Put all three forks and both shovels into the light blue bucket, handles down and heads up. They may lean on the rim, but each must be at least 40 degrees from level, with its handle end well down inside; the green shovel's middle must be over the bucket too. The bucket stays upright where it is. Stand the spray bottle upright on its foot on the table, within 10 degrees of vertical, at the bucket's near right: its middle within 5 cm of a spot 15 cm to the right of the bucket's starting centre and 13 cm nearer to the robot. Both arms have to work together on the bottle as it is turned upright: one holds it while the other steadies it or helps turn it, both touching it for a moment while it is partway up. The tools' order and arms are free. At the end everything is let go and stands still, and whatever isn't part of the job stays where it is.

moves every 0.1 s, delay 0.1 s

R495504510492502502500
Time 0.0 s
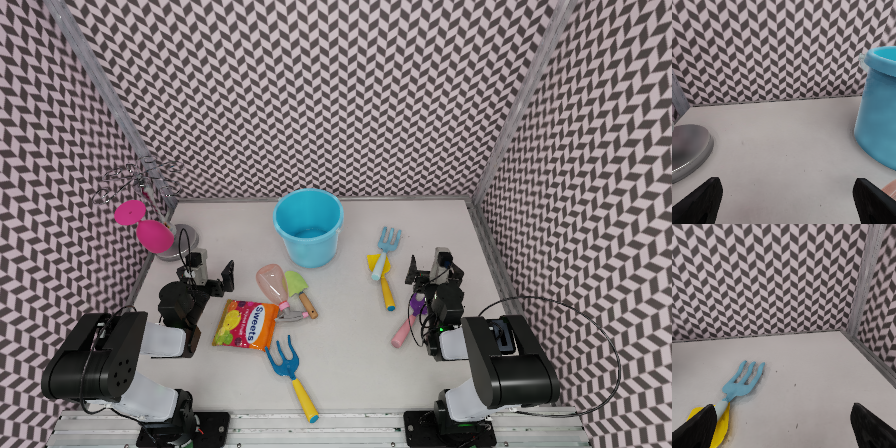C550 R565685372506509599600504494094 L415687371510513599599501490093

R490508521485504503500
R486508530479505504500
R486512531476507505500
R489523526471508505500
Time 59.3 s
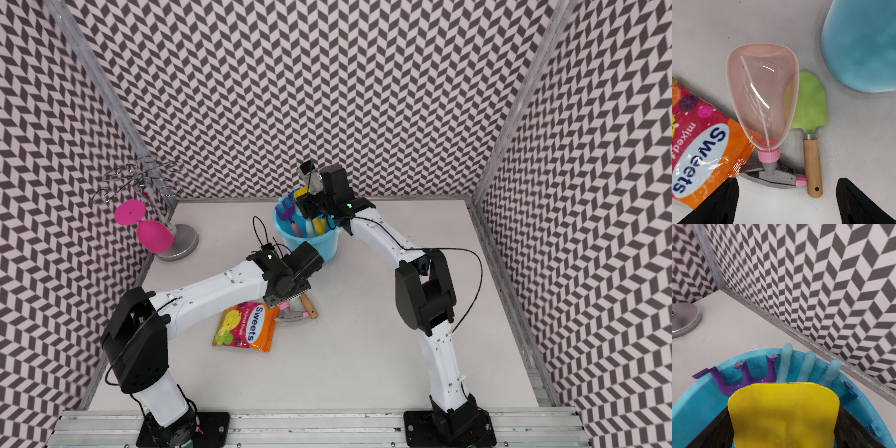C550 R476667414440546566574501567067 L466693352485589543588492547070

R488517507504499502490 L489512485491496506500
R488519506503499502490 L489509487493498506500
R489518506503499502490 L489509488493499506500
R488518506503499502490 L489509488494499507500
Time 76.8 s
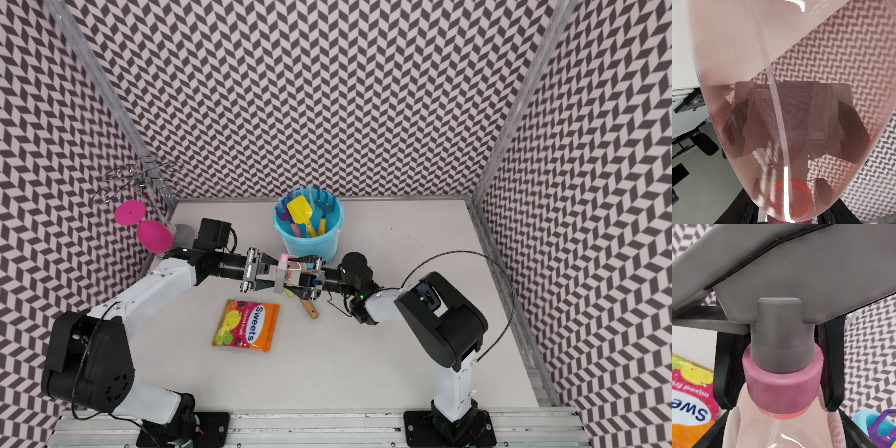C550 R466672353402498518516443581062 L471665347596526498517444581040

R500494500 L500495498
R500495500 L500496499
R500495501 L500497499
R500496501 L500497499
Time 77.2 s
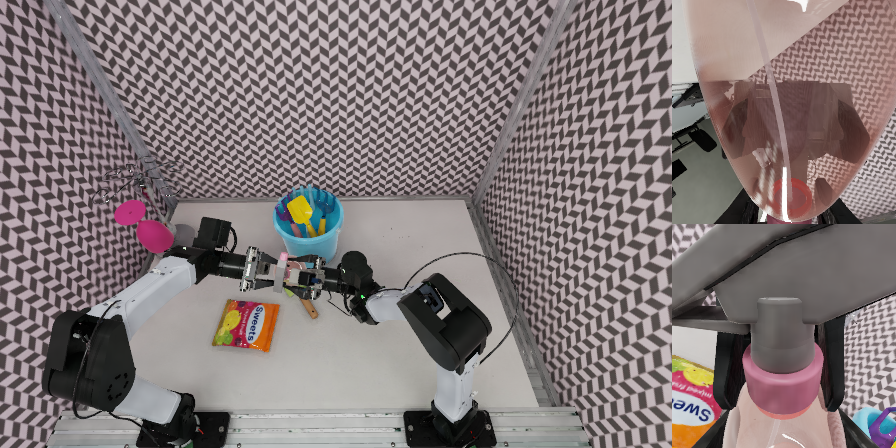C550 R466672353402499518515445582062 L471664346597525497517446582040

R500496501 L500498499
R500497501
R500497501
R500497501
R500497501
R501497501
R501497501
R501497501
R500497501
R500498501
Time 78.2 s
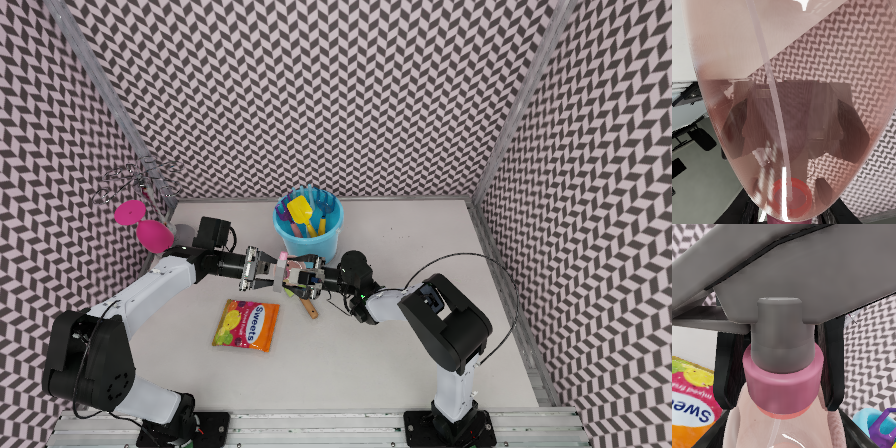C550 R466671353402499518515445582062 L470663346597525497517446582040

R500498501
R500498501 L500500500500500500522
R500498500 L500500500500500501522
L500501501500499501514
R500503495499497499500 L500503502
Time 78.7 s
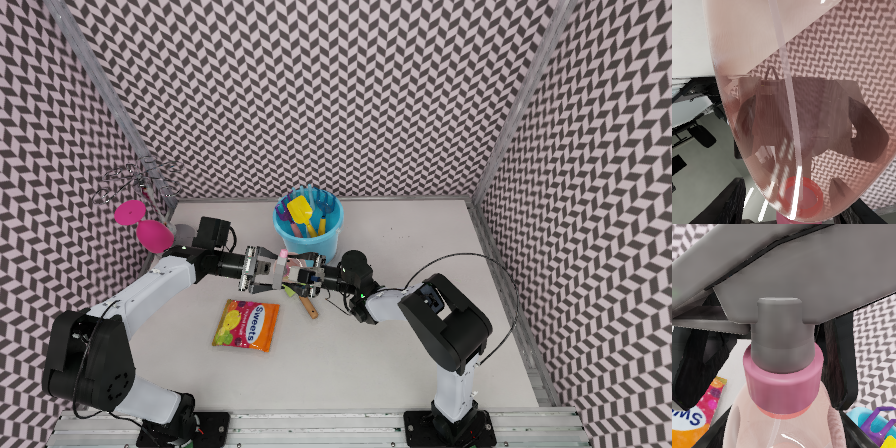C550 R466670354402498521519444581062 L470663346597523496517446583061

R500503495499497499500 L500503502
R500503495499497499500 L500503502
R508504493499497499500 L487500503
R517504492499497499500 L474497503
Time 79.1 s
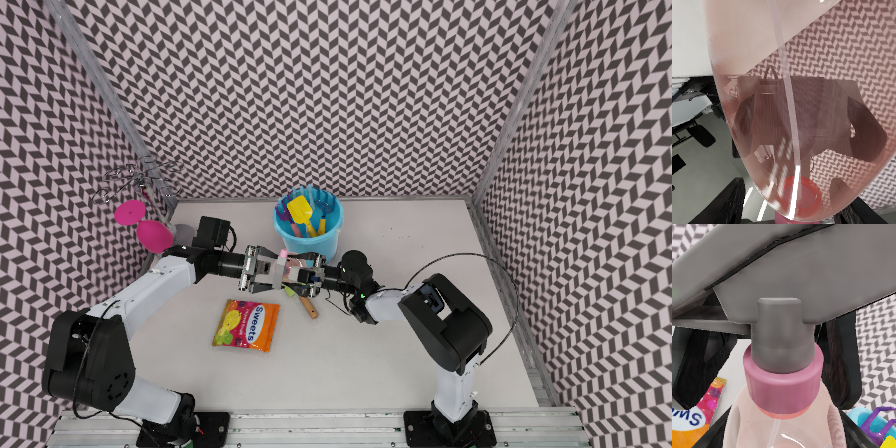C550 R466670354402498521518444581062 L470662346597523496517446583061

R527507494496498499500 L470498503502499505500
R535511499493500499500 L473503501502501507500
R538520504488501499500 L486512494502503511500
R538525505484502500500 L493519493503504516500
